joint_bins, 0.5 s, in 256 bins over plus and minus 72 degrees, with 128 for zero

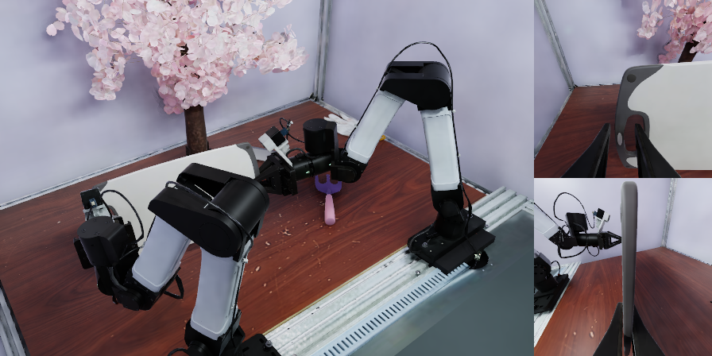R joints 36 107 37 64 -40 2, 285 50 152, 22 97 -9, 97 -22 -11, 7. L joints 29 79 15 55 41 3, 344 363 163, 97 -22 -12, -22 -97 5, 33. Camera -429 535 788, 65 -48 -58, -60 -80 0

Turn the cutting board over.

128 128 128 128 128 128 0 132 123 127 124 132 129 90
